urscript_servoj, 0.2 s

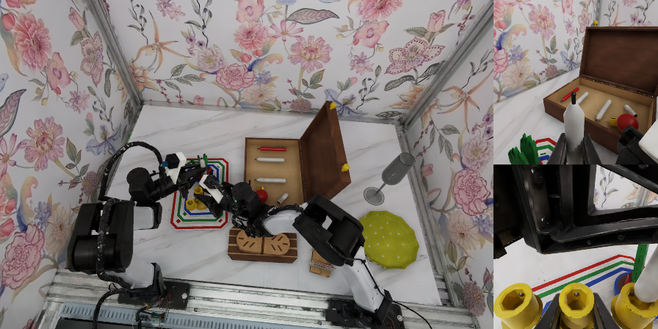R joints 56 129 69 49 -14 -2, 295 214 97, 33 92 -19, 94 -34 0, 26. L joints 9 90 21 67 61 0, 338 210 177, 62 -79 -1, -79 -62 0, 14. Camera -101 41 899, 54 4 -84, 9 -100 2
servoj([0.9745, 2.2496, 1.2057, 0.8601, -0.2429, -0.0344]) # right
rq_move(183) # right
servoj([0.1508, 1.5658, 0.3668, 1.1778, 1.0656, 0.0045]) # left
rq_move(216) # left

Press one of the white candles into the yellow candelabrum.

servoj([0.9738, 2.2643, 1.2015, 0.8075, -0.2432, -0.0393]) # right
rq_move(222) # right
servoj([0.1509, 1.5958, 0.3643, 1.1915, 1.0663, -0.0045]) # left
rq_move(255) # left
